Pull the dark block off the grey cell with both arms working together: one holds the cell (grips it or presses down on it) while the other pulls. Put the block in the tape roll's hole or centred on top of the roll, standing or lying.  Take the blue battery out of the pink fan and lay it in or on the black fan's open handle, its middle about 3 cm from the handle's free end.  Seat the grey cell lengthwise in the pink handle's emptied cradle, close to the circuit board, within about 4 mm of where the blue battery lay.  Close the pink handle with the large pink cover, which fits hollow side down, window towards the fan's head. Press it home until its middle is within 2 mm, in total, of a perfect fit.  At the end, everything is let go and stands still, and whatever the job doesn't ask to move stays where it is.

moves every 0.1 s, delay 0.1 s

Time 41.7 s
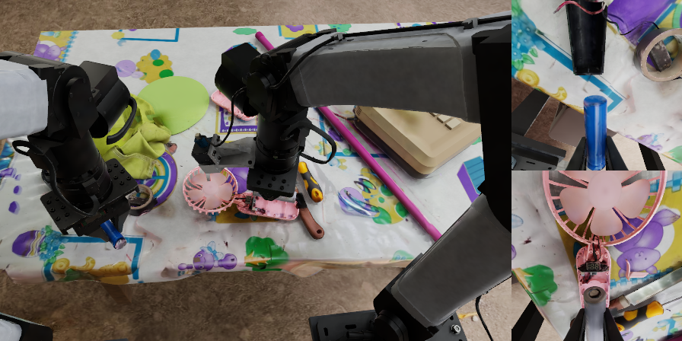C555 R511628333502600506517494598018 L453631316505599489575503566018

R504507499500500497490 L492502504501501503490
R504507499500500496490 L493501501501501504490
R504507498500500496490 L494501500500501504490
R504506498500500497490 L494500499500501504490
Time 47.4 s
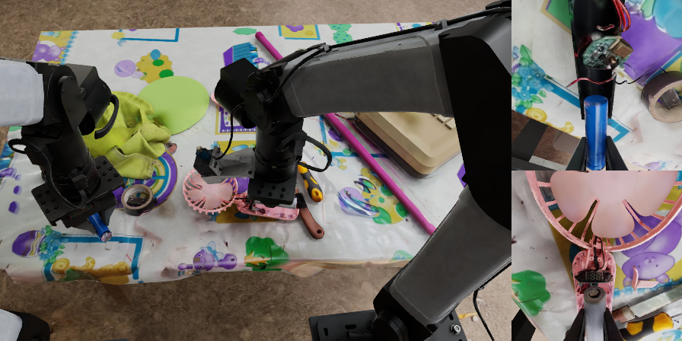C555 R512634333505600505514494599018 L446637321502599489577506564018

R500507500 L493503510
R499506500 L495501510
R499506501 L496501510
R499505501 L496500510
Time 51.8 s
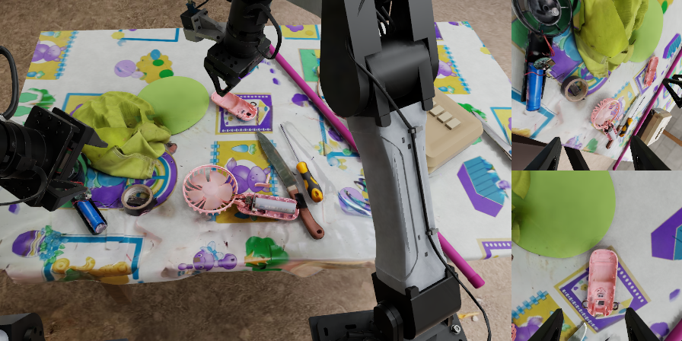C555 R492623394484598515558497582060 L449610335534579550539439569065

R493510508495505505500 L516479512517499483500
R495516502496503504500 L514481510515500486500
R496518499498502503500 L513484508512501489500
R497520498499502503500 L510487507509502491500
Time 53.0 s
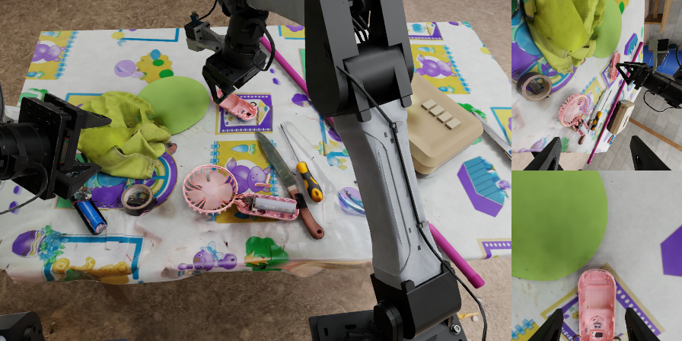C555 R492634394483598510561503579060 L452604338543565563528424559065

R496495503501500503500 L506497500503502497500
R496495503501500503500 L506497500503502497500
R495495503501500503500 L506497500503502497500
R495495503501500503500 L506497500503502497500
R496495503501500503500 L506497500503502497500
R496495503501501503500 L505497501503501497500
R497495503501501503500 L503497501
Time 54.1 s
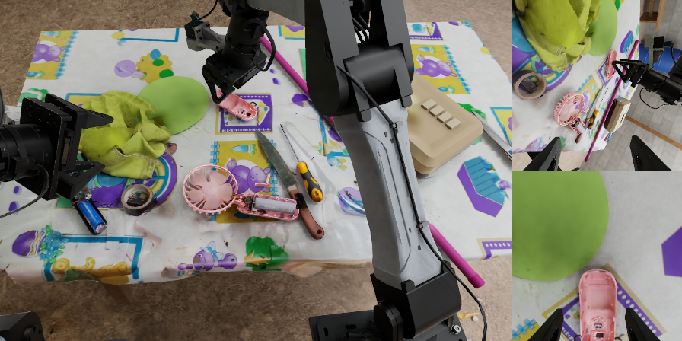C555 R491634394482598510562504579060 L453603338545562564526422557065

R497495503
R498496503
R498496502
R498496502
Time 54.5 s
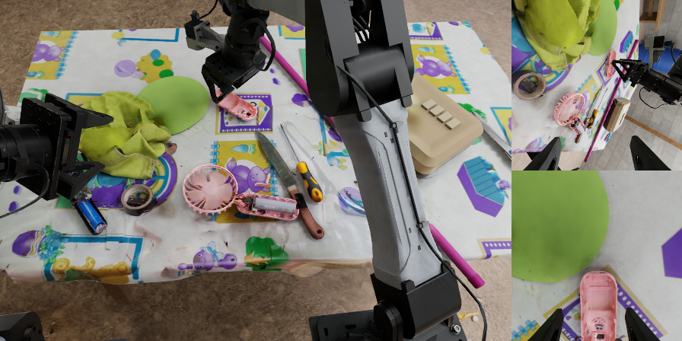C555 R491634394481598510562504579060 L453603338546562564526422557065

R498496502
R498496502
R498496502
R499496502
R498496502
R498496502
R499496502
R499499502
R499502502
R500506503
R501509502
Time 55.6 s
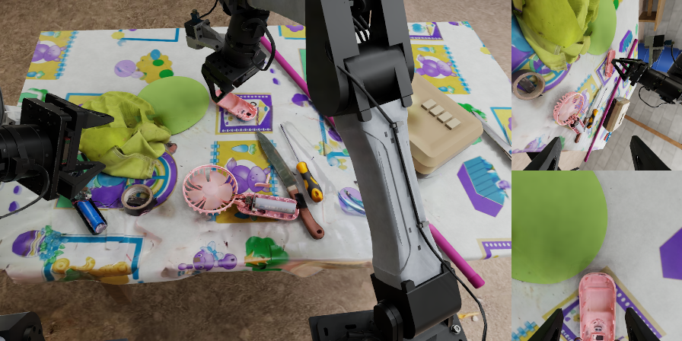C555 R491634395480597511562504578060 L453603338546561564526422556065

R501510501
R500511501
R499512500
R499513500
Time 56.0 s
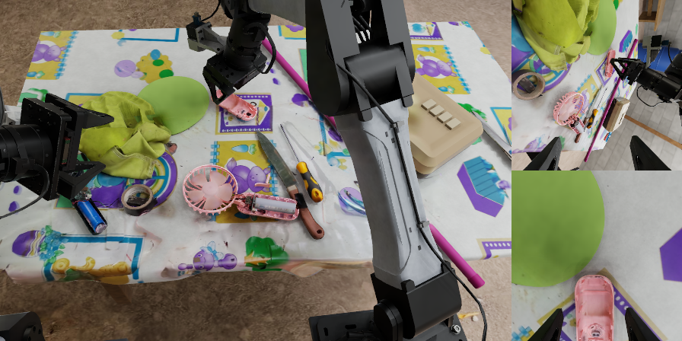C555 R491635395480597512562503578060 L453603338546561564526422556065

R500513499
R499512500
R499511499
R500510499
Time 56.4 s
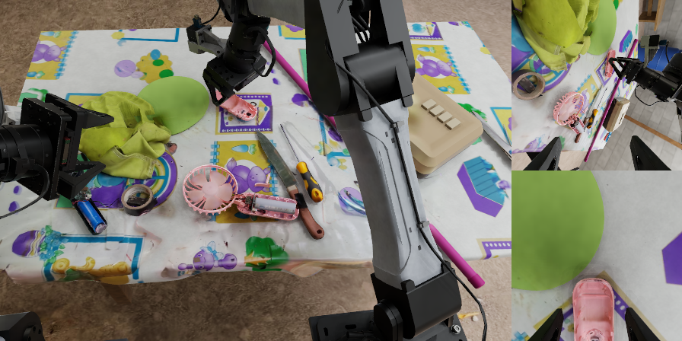C555 R491637396480597512562503578060 L453603338546561564526422556065

R500510498
R500509498
R500509498
R500509498
R500509498
R500509498
R500508498
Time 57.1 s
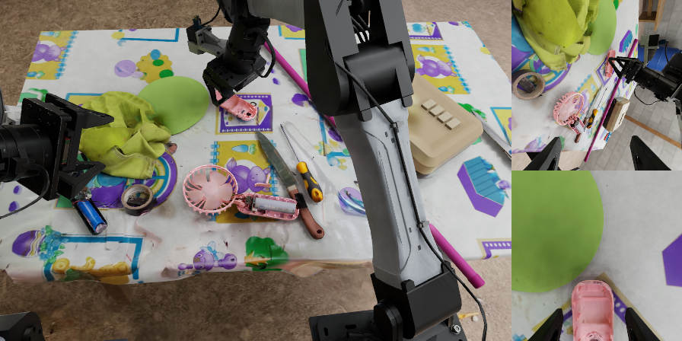C555 R491638396480597512562503578060 L453603338546561564526422556065

R500507498
R500506498
R500506498
R500505498
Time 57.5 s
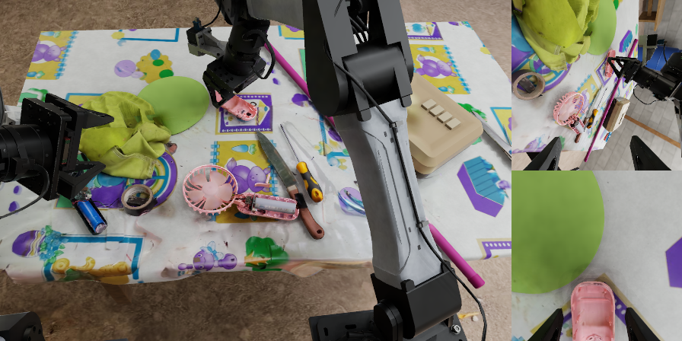C555 R491638395480597512562504578060 L453603338546561564526422556065

R500504499
R500504499
R500504499
R500504499
R500503499
R500503499
R500503499
R500503499
R500503499
R500503499
R500502499
hold
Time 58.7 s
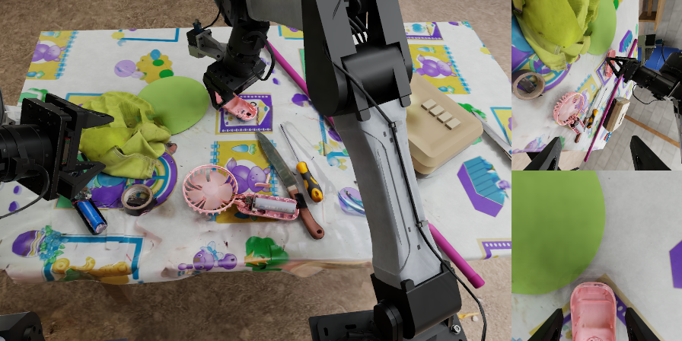C555 R491639395480597511562504578060 L453603338546561564526422556065

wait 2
R500501500
hold
R500502500500499500495
R500502500500499500495
R500502500500499500490
R500501500500499500490
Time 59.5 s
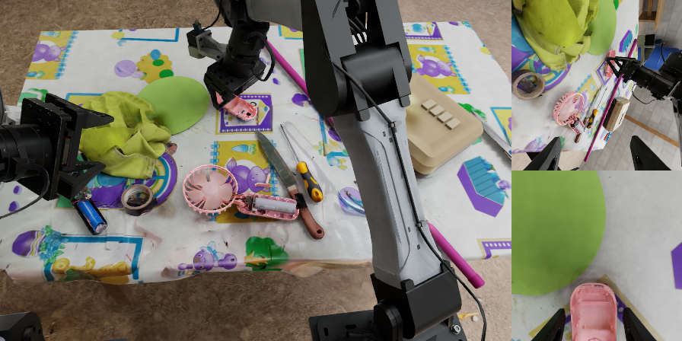C555 R491639395480597511562504578053 L453603338546561564526422556065

R500501500501499499490
R500500500501500499490
R500500500501500499490
R501499500501500500490
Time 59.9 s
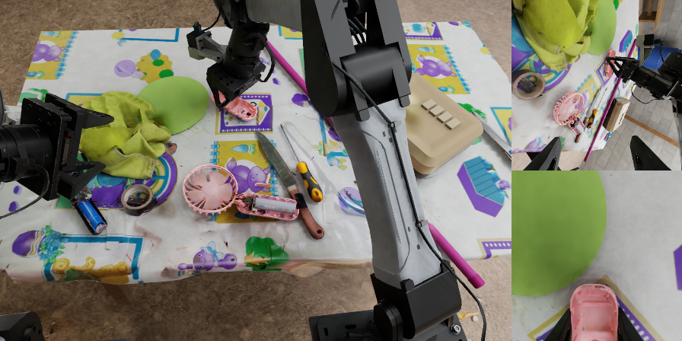C555 R491640395480597511562504578040 L453603338546561564526422556065

R501499501501500500490
R501499500501500500495
R500499500501500499495
R500495500501500499495
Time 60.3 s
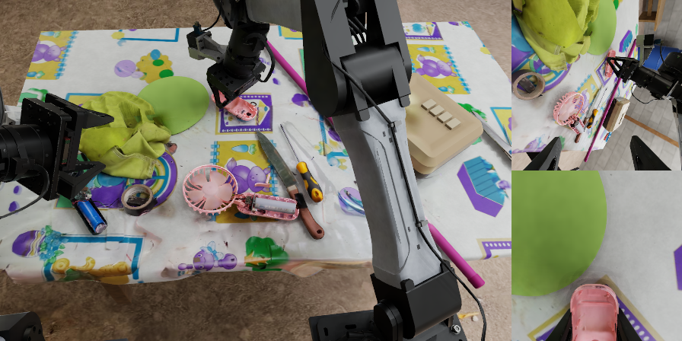C555 R491640395480597511562504578039 L453603338546561564526422556065

R501492499501500499505
R502482498
R502473497
R502462494501504504500
R502452491502507507500
R499445486504514516500
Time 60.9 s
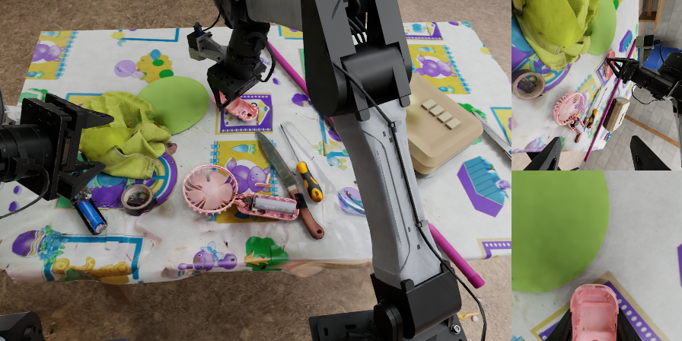C555 R492638393479597509563507577039 L453603338546561564526422556065

R497442484506521523500
R494444484507526531500
R489445488508530537500
R484444490506530542500
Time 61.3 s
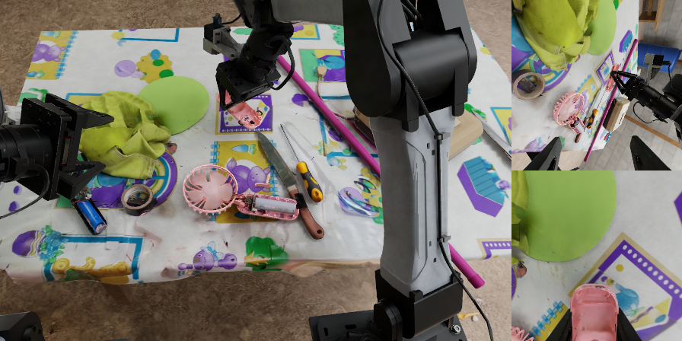C555 R495629381463592513576522561039 L453603338546561564526422556065

R482441491505529546500
R481437491503526548500 L502499500501501499500
R481434489502523550500 L503497501503501498500
R482432488500517550500 L509493502507503495500
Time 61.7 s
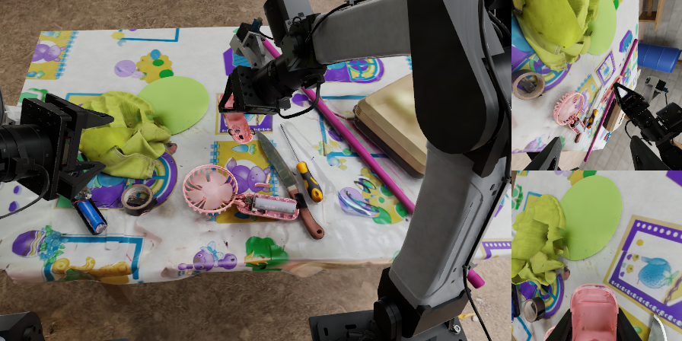C555 R494622372437574525577554535039 L453603338546561564526421556065

R483431486498513549500 L513489503511505492500
R484430485497507547500 L519484505516507488500
R486430482496502545500 L523479507519510485500
R488430481496497541500 L526474508521512484500
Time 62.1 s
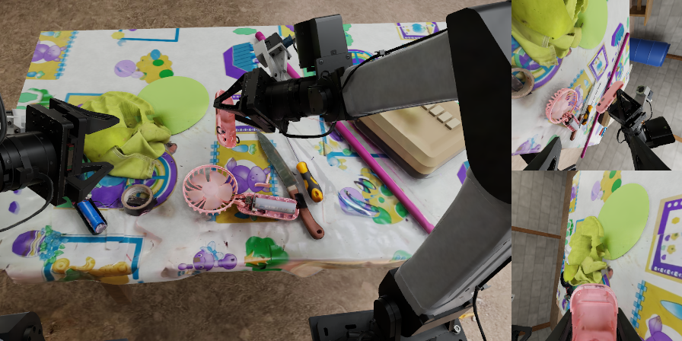C555 R491613364416546529551584516039 L457602338554550568520414547065

R490432479497494537500 L528469509523514484500
R492436478498491531500 L528466508524517485500
R493439476498489527500 L528466507524518486500
R495444478499489523500 L526466506523519487500
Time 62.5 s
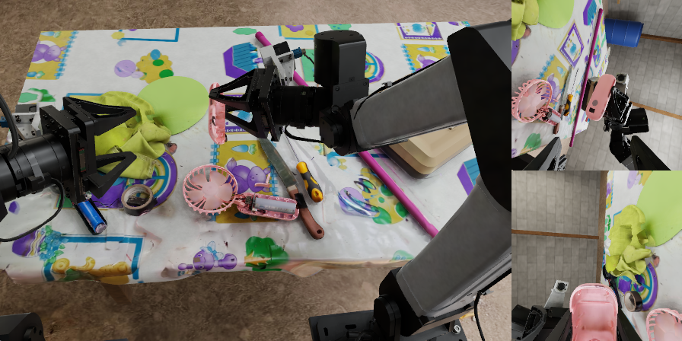C555 R489603357405522521523597506039 L465596340569528567512405528065

R497449479500489519500 L525468504522519489500
R498455480501489515500 L522468503521518491500
R499460482501489512500 L520469501520517493500
R500466483501491510500 L518471499519516495500
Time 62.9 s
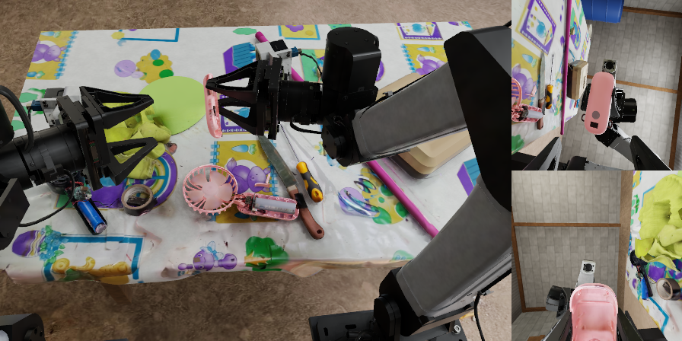C555 R488594352401508510508600500039 L471592341581512557505401514065

R500470485501492508500 L516475499516515496500
R500476488502494507500 L517479499513514497500
R500479492503496505500 L518480501511513497500
R501483495504498504500 L519481503510512498500
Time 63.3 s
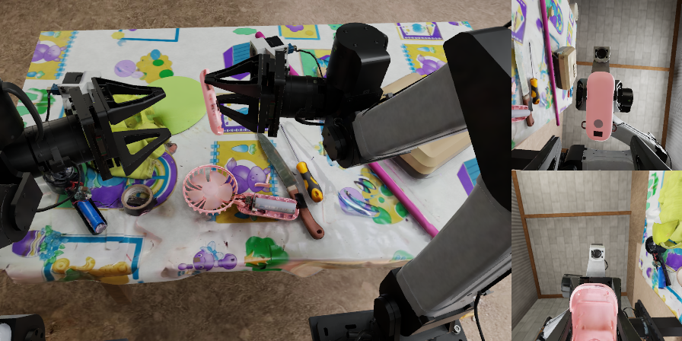C555 R488590349400502502502600497039 L477590341588505547502400506065

R501487497504499503500 L519482505509510499500
R501489499505500503500 L516485505508508499500
R501490500505501502500 L512487505506506499500
R501491501504502502500 L507490505505503500500
